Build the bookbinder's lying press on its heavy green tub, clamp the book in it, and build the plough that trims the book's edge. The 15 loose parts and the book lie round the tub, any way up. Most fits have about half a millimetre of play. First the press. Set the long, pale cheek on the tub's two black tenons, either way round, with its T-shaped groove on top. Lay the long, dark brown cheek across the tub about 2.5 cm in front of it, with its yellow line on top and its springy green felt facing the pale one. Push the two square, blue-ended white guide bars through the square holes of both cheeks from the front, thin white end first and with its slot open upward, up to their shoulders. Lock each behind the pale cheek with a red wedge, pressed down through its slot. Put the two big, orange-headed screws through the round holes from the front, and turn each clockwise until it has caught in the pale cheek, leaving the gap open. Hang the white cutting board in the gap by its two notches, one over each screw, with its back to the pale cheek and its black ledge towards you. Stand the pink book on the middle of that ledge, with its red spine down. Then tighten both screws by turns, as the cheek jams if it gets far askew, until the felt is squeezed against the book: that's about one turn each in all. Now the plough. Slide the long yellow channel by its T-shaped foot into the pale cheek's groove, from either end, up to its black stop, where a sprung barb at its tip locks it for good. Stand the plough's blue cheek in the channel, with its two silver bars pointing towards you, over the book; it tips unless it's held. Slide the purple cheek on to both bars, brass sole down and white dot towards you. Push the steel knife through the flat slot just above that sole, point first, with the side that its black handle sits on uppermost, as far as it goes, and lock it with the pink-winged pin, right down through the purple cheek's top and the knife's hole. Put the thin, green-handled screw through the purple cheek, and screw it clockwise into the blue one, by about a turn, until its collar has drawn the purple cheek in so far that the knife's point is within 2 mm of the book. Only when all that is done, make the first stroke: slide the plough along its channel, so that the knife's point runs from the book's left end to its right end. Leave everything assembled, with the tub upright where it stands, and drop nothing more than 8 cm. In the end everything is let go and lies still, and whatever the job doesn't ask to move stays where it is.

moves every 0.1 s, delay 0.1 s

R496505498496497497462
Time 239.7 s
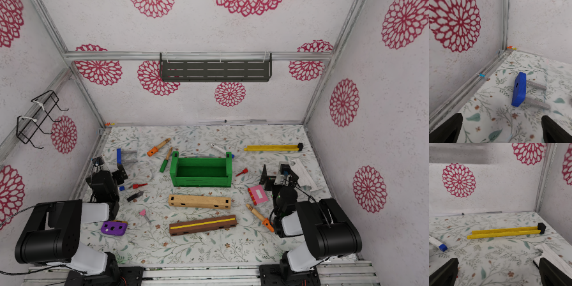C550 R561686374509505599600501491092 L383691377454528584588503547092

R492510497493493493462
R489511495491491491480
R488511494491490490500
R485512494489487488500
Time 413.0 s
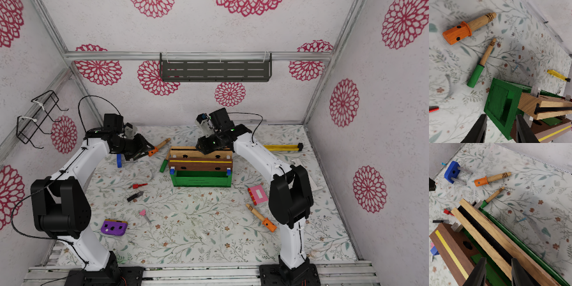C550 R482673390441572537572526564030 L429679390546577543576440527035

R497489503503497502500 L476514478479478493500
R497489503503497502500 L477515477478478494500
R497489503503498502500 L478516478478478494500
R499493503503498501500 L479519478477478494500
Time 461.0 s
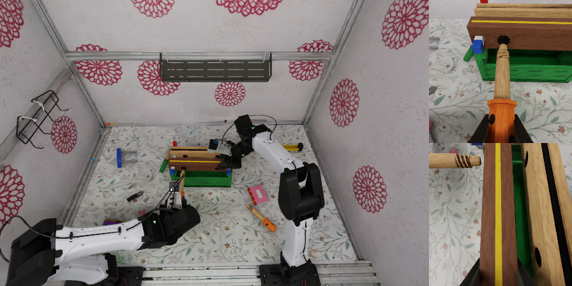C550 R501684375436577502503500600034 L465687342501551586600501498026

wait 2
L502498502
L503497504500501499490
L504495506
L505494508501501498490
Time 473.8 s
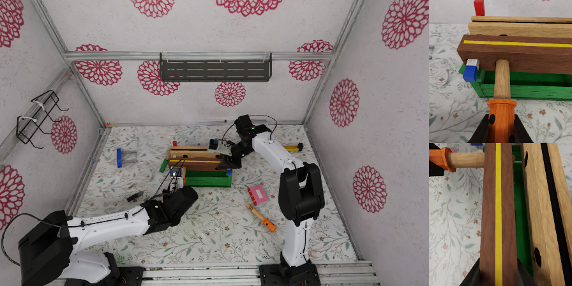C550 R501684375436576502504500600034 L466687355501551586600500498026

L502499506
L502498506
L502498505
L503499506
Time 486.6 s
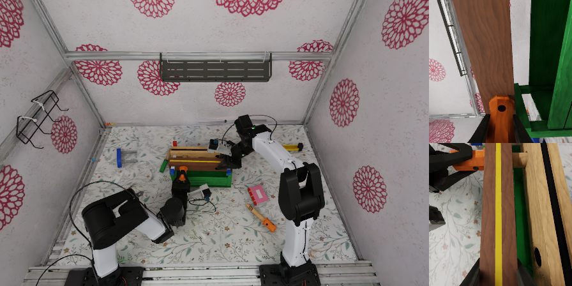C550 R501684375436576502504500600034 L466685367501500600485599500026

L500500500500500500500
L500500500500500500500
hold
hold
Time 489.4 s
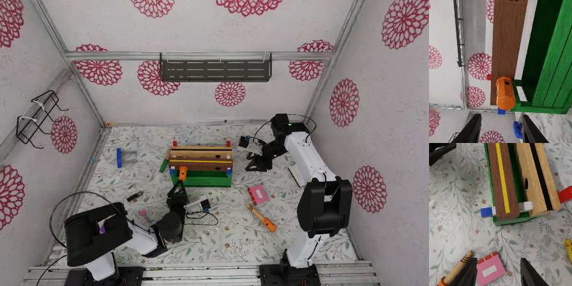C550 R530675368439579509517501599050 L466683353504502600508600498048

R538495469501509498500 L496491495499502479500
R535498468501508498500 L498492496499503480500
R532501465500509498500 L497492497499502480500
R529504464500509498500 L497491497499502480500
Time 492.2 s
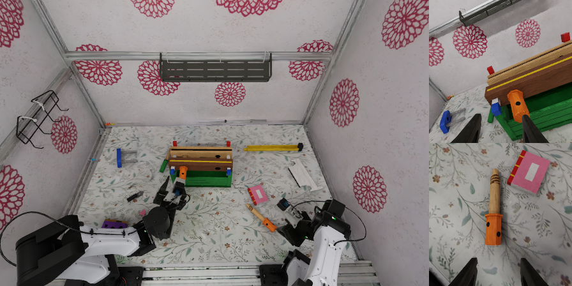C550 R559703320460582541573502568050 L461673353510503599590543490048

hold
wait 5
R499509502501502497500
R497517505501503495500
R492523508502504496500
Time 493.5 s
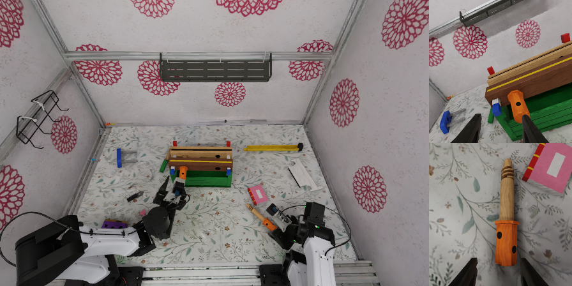C550 R553713320461583539572501569050 L461673353510503599590542490048

R501509517502506500500
R501507515503504499500
R500506514504503499500
R501503512503503499500
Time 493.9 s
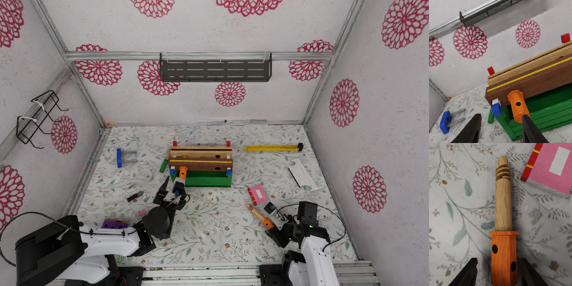C550 R552717323462584540574502567050 L461673353510502599590542490048

R501503510503502499500
R500503509
R499504507
R498501507502500501500
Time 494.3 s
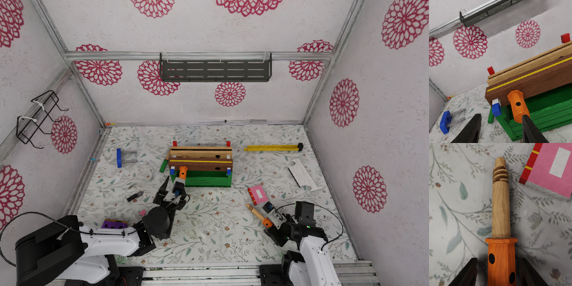C550 R551719324463583541575501567050 L461673353510502599590542490048

R497498508503500502500
R498497507503500502500
R498497506503500501500
R498497505
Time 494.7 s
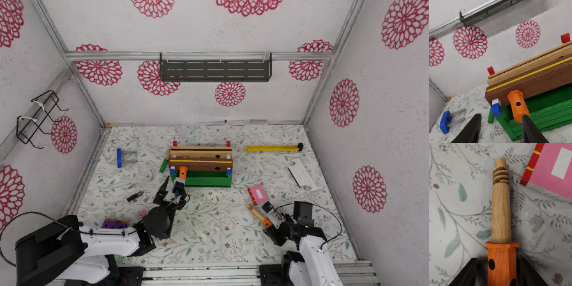C550 R551719325463583541575501566050 L461673353510502599590542490048

R498497505
R499497505
R500497505
R500497504
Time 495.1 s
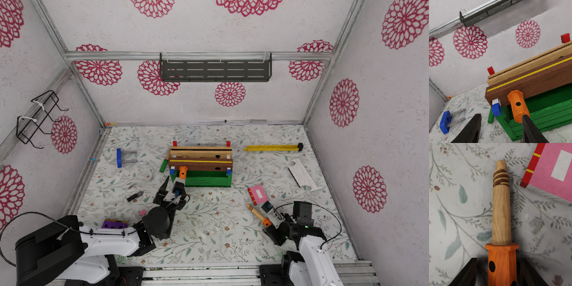C550 R550719325462583542575500567050 L461673353510502599590542490048

R500498503
R499498502
R499499501
hold
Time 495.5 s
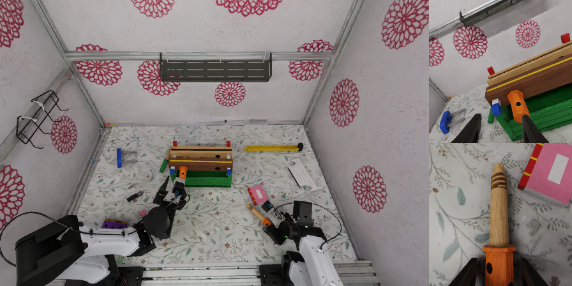C550 R550719326462582543575499566050 L461673353510502599590542490048

hold
hold
R500500500500499501460
R500500500500500500460
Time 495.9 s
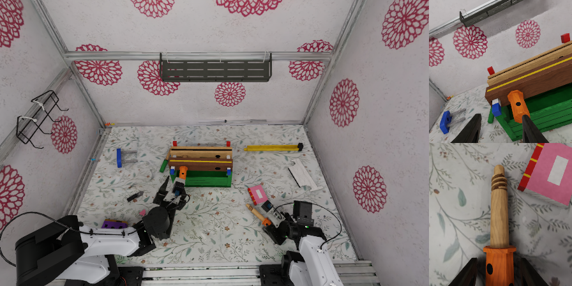C550 R550718326462582543575500567041 L461673353510502599590542490048

R500500500500499500470
R500499500500499500476
R501499500500500500476
R500499500500499500476
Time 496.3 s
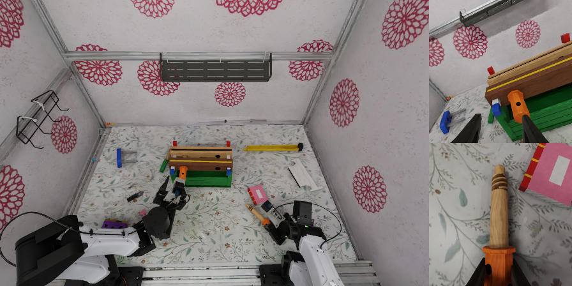C550 R550719326461582543574500567026 L461673353510502599590542490048

hold
hold
hold
hold
R502486500499502499490 L497504499499500495509
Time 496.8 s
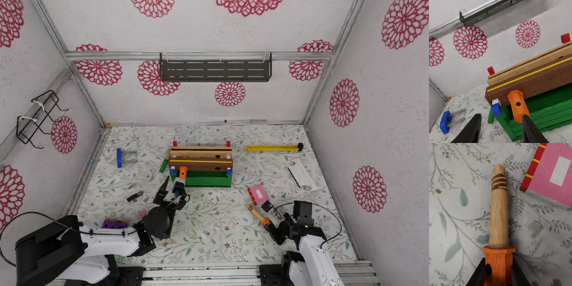C550 R550719326461582543574500567026 L461673353510502599590542490048

R504474499499503499490 L495508498498500490509
R502465500495505498490 L494508497498500486505
R499464499490507498490 L494509497498500484500
R494472496482511497490 L494508498498500480500
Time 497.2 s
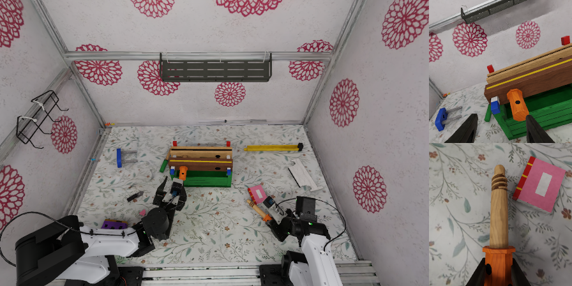C550 R550709328462581544575499567026 L461674353510503599593536490057

R492479493477515495490 L494509498498500476500
R491484496478521492490 L493511498497500474500
R492486500481525489490 L493513499496501472500
R489487505487529486490 L493513499496501471500
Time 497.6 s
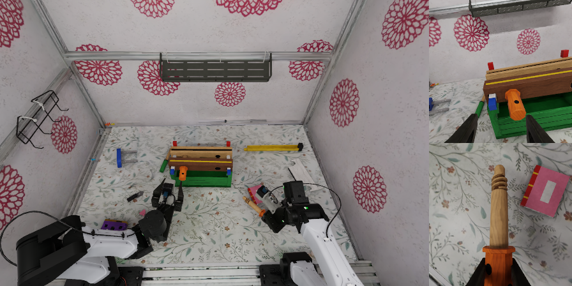C550 R544700327466590529578509562026 L459675352511501599598514489057

R488486510492532484490 L493514499496501471500
R483485514500533485490 L494514499495502472500
R480484518506535486490 L494513499495502472500
R489487517508529490490 L496510500496501479500
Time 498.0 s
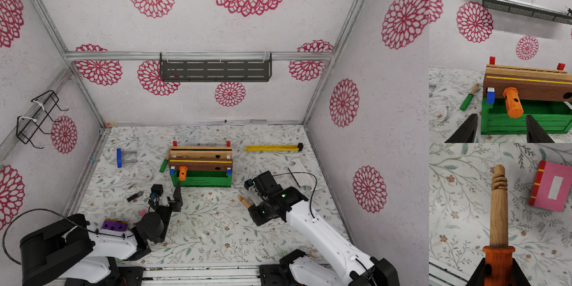C550 R534697328484596523588504547026 L457677351512500599598486488057

R487487518512528494490 L497511499496502481500
R483486519516526496490 L497512500496502482500
R473484520518523498490 L495513500495502483500
R467482519520522500490 L496513500495502481500
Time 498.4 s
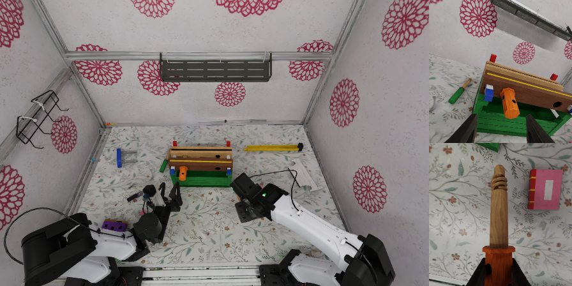C550 R526694330495595530595495530026 L456677351514500599593466487057

R466481519522522503490 L496513500495503479500
R473483517521519503490 L497513499495502482500
R475483517520518505490 L497513500494503481500
R476483516520517506490 L498512500494504478500
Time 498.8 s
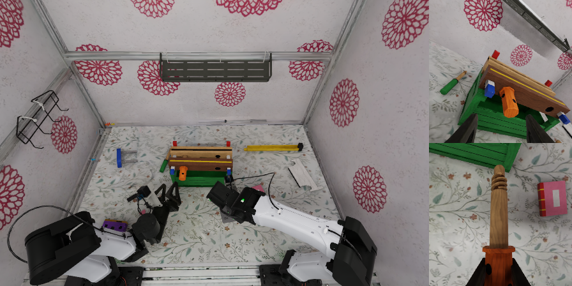C550 R514692331499591542598493518026 L456679351516500599584448487057

R472482516521515507490 L497514501493504475500
R470482516521513508490 L498515501492505474500
R472483521519511508490 L500513501492505473500
R472483524518509508490 L500512501492506473500
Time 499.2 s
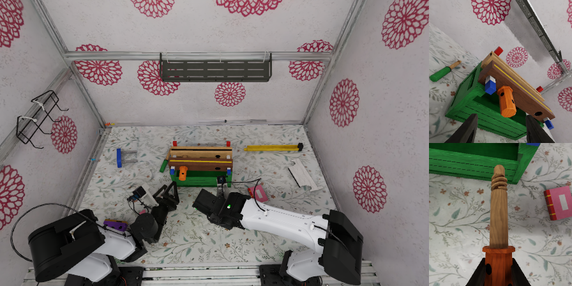C550 R505690332499585552600496509026 L455680352519500598569429487057

R485489526515508505490 L501513502491506473500
R497495526513508502490 L501514503490507473500
R504495520511507500490 L505510505491507473500
R505495516509506500490 L508508507491508473500
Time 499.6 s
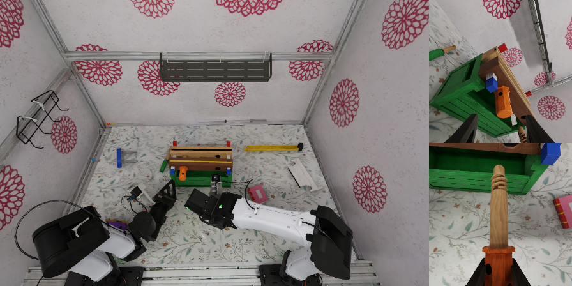C550 R499690337497581558600501505026 L455682354523500597546412489057

R506495512508505499490 L510507510491509473500
R506495510508504499490 L512505512491509472500
R506496510508504498490 L514504515490510473500
R506496509507504498490 L514505515491510476500
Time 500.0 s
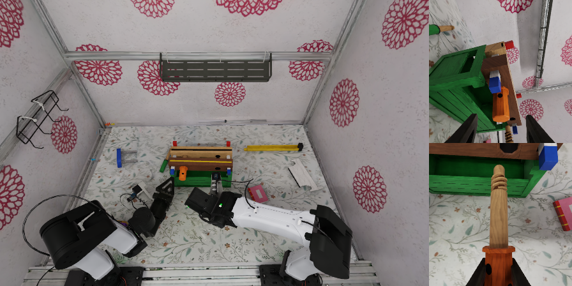C550 R499689338497580559600501503026 L456683357529501596522403494057

R506496508506504498490 L512505513492508482500
R505498506505503499490 L510508511494506489500
R504499504503502499490 L508506509496504493500
R503500502 L505507510497503496500
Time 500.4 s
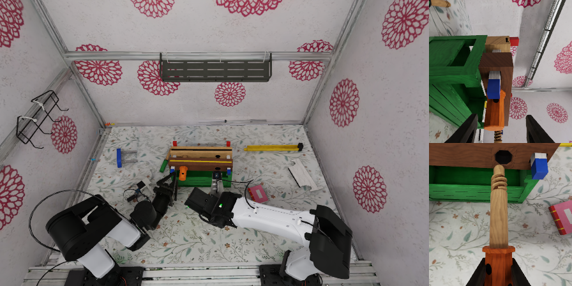C550 R500688340499577563600500501026 L459683361535500594504400498057

L504506510498502497500
L503505510
L503504509
L502504508
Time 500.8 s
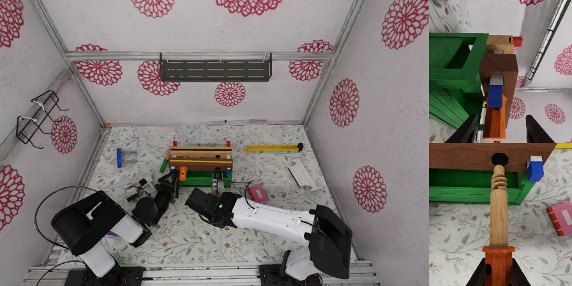C550 R500688340500577564600499500026 L460683364537499593501400499057

L501506506
L501508504
L501509502
L500509502497500500500
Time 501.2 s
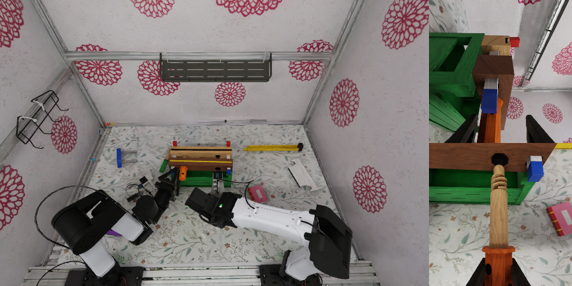C550 R500688340500577564600499500026 L461682366537498593500400498057

L500509502
L500509502
L500508502
L500505501
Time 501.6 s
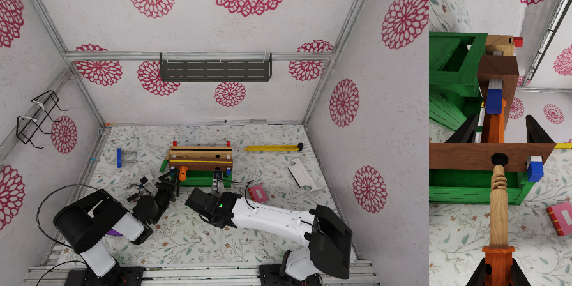C550 R500688340500577564600499500026 L461683366537499593500400500057

L500502501
hold
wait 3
L502504503499500502500
L504507505498501503500
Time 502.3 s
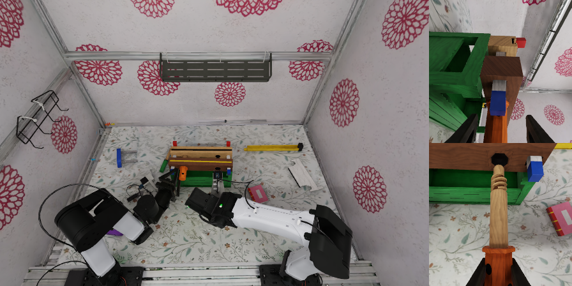C550 R500688340500577564600499500026 L461684366537500593499400500057

L506507512498501504500
L507506516499500504500
L506504514500500504500
L506504512500500503500
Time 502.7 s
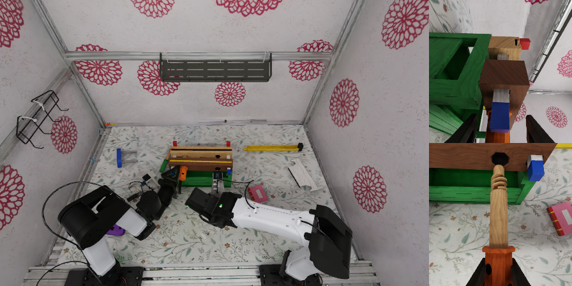C550 R500689340500577564600500500026 L462684370537501593500400501057

L504503510500501503500
L504502510
L503502506
L503503505
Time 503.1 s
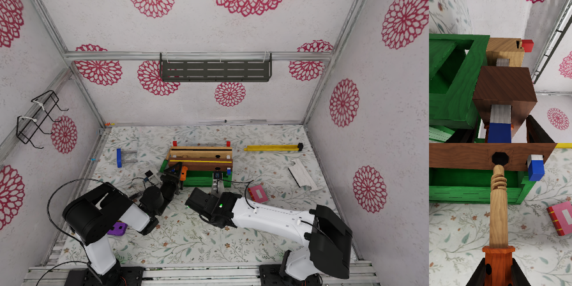C550 R500689340500577564600500500026 L464684374537501593500400501057

L503503506
L503502506
L502500505501499501500
L502499504501500500500
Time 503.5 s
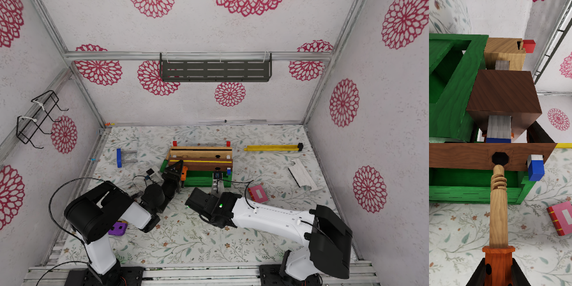C550 R500689340500577564600500500026 L465684376538501593500400501057

L501499503
L500498502
hold
hold
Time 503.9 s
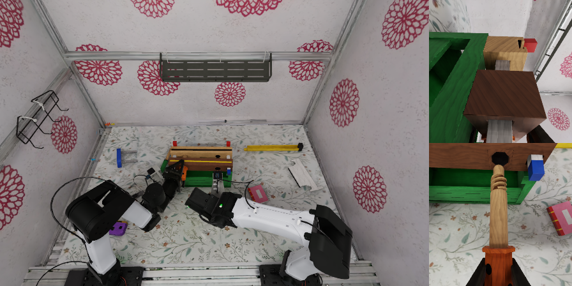C550 R500689340500577564600500500026 L465684376538501592500400501057

hold
hold
hold
hold
L499498500
L499498500
L499498500
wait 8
L500500500500499500495
L500500500500499500495
L500500500500499500492
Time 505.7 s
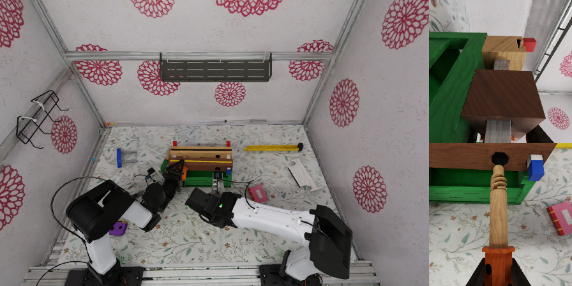C550 R500688340500577564600500500026 L465684377538501592501400500054

L499500500500499500492
L499500500500499500492
L500500500500499500492
L500500500500500500492
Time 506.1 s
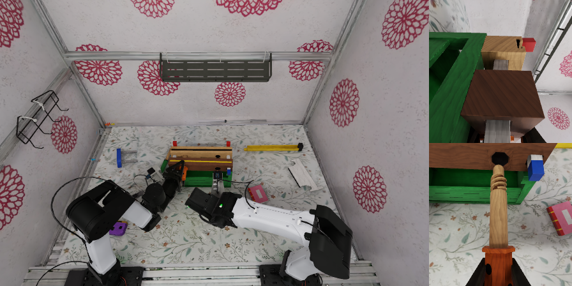C550 R500688340500577564600500500026 L465684376538501592501400500044

L499500500500500500495
L499500500500499500495
L500500500500500500506
hold
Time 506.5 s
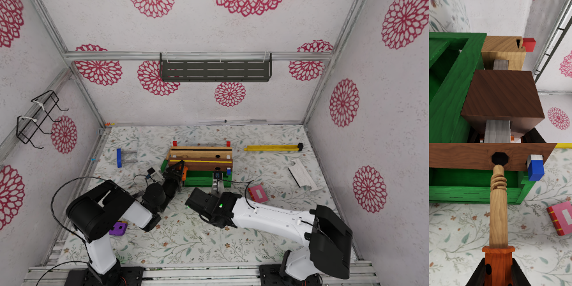C550 R500688340500577564600500500026 L465684376538501592501400500044

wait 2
R499500501
R498500502499500501490
R497500503
R496500504498500502490
R496501505
